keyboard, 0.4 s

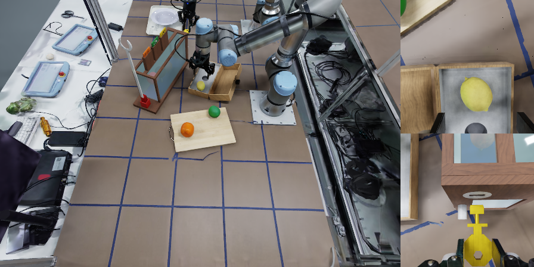R -56 826 1210, -14 94 -32, -92 0 38, 35. L 38 885 877, 0 100 0, -94 0 35, 79. Camera 1017, 3 87 49, 100 -4 0

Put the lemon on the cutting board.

R> a2 r1 s7 e1 x35 L> d1 f1
